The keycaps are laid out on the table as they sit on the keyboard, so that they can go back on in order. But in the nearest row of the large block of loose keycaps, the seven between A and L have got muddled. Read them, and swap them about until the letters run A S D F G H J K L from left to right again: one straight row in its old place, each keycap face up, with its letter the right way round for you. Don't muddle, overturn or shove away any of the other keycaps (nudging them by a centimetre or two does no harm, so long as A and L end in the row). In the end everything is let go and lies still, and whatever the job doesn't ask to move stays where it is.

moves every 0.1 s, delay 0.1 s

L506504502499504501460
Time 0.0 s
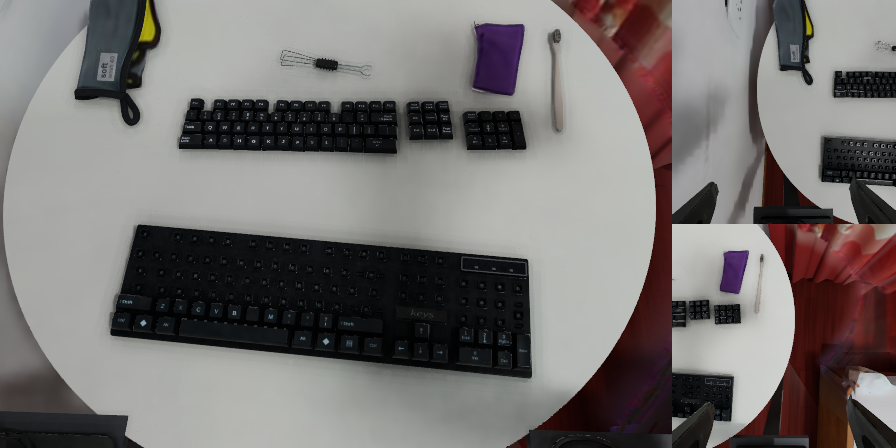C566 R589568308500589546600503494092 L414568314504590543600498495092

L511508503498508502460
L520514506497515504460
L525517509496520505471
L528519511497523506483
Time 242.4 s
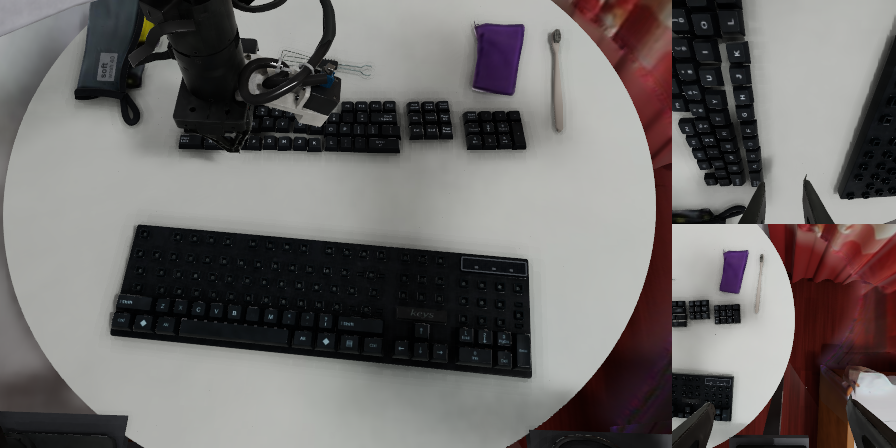C566 R589568308500589546600503494092 L472622327498600498493498400024

L503493504
L503493504
L502495503
L501497502
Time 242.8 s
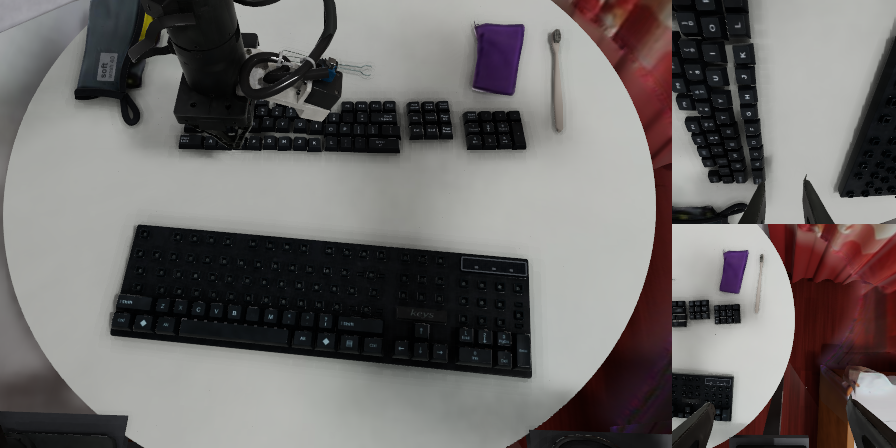C566 R589568308500589546600503494092 L473621328498600499494499400024

hold
hold
hold
hold
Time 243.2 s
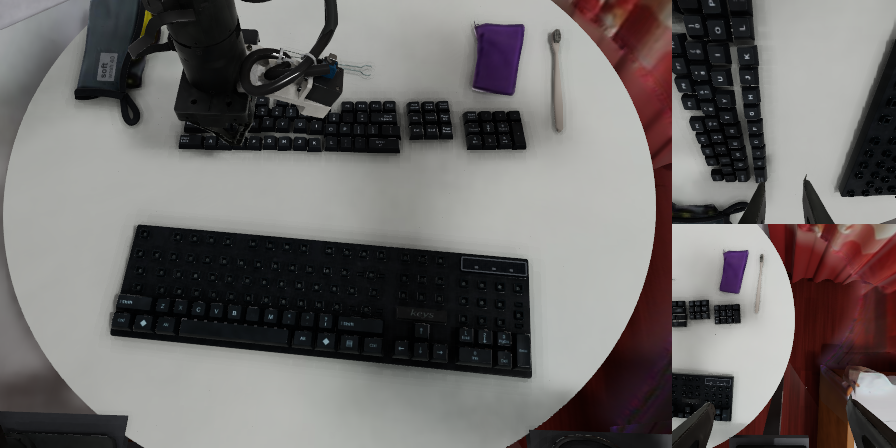C566 R589568308500589546600503494092 L473620328498600499494499400024

hold
L500494500501500499540
L501488501503500498540
L501478501506500496540
L501467501508500494529
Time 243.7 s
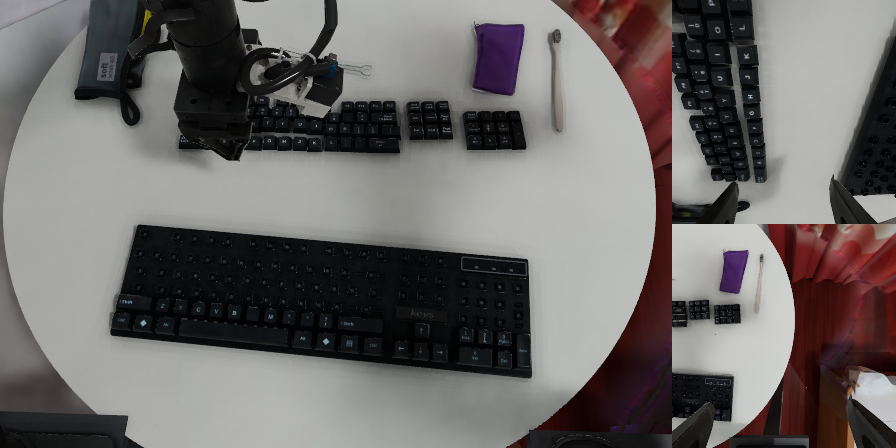C566 R589568308500589546600503494092 L473620328498600499494499400068

L501455500511500492517
L500445500514500491500
L499451499510500493500
L499462498505500496500
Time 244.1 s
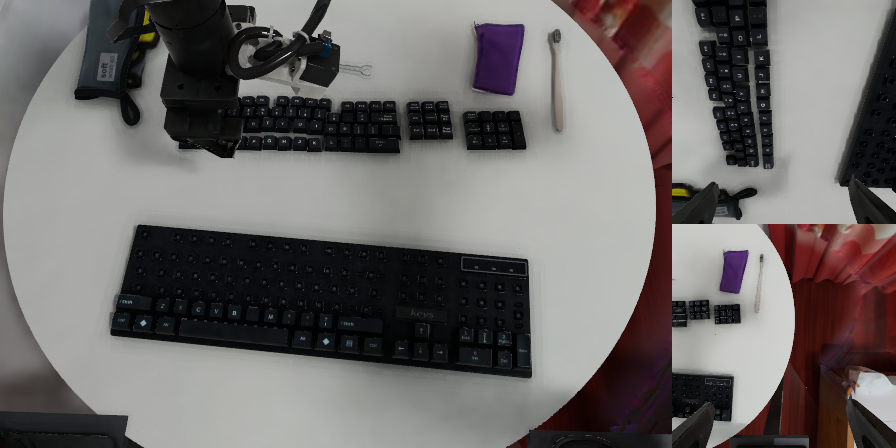C566 R589568308500589546600503494092 L473611328503600507494507400090

L496472493500500499500
L494475489497500501500
L491480486497500501500
L492486487498500501500
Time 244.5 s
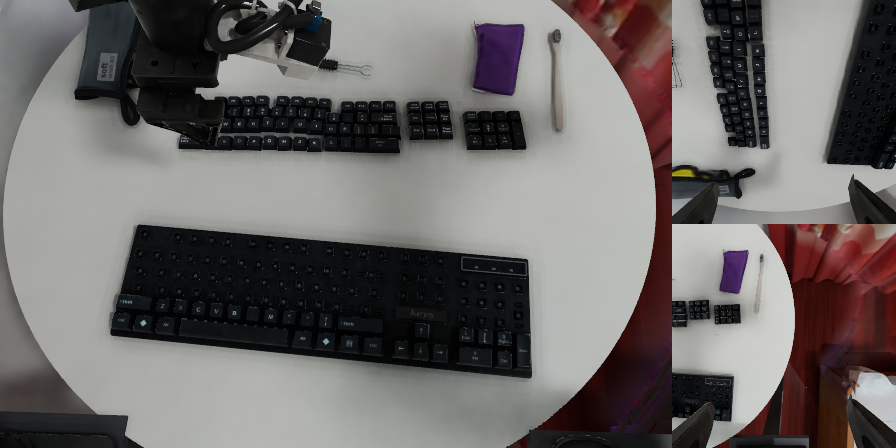C566 R589568308500589546600503494092 L471603325502600505494505400090

L491492485498500501500
L492491487499500500500
L492490487
L491490486500500500500
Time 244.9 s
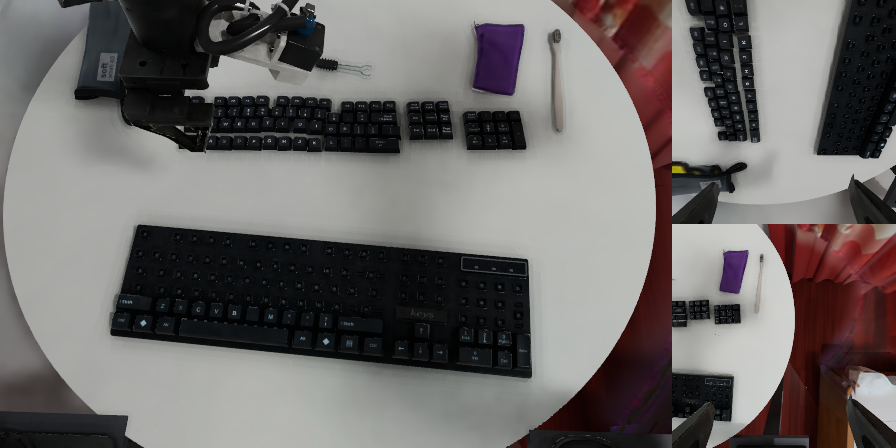C566 R589568308500589546600503494092 L469602322499600500494500400090

L491491485
L491492485500500500500
L490494485
L491493486500500500500
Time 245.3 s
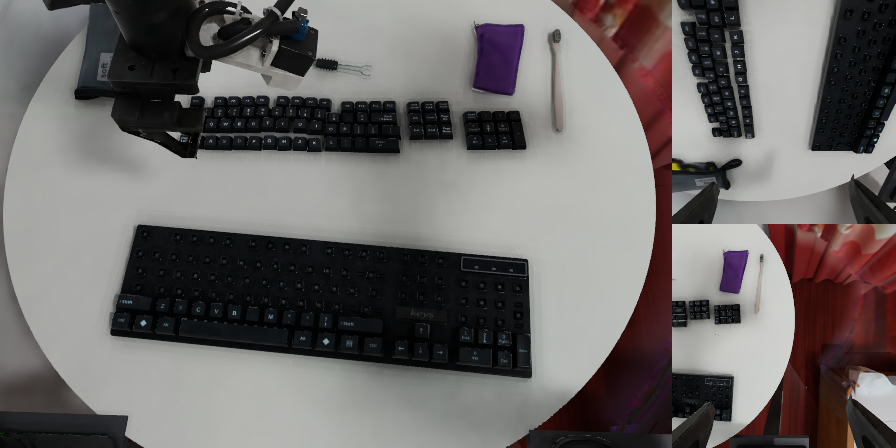C566 R589568308500589546600503494092 L468601320498600499494499400090

L493493488
L494494491
L495494492
L495494492
